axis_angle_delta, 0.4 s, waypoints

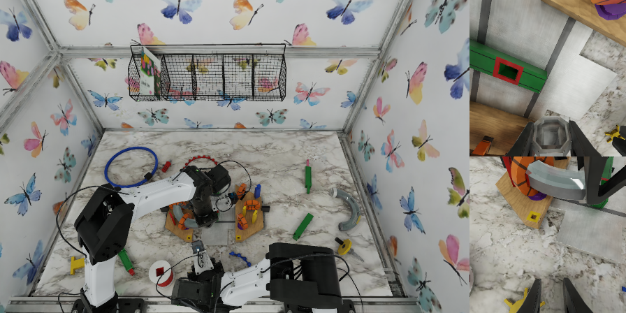R 139 40 35, 73 25 -63, 34 -94 2, 25. L 262 37 67, 1 -3 -100, -91 -41 0, 37. Camera -122 -60 883, 63 0 -78, 0 -100 0

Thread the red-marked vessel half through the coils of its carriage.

right position: 0.0 0.0 0.0; rotation: 0.89 -0.30 -0.34 0.1; gripper: 2.6
left position: -0.5 0.9 -0.2; rotation: 0.11 -0.01 -0.99 8.5; gripper: 3.3
